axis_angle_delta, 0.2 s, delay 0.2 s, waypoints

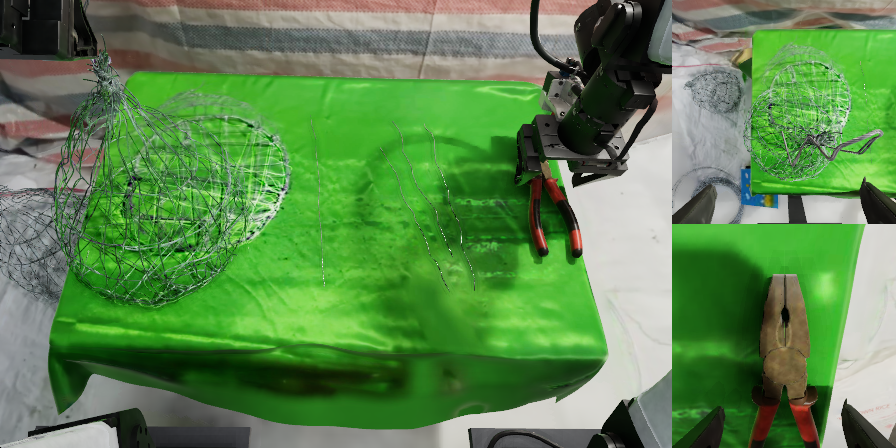R 363 -253 28, 2 0 -100, -1 -100 0, 74. L 280 274 302, 48 -2 -88, 0 -100 2, 92. Camera 0 52 545, 48 -3 -87, 0 -100 3

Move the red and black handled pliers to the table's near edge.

right position: -1.2 0.0 -2.0; rotation: 0.06 0.98 -0.18 1.7; gripper: 7.4
left position: 0.0 0.0 0.0
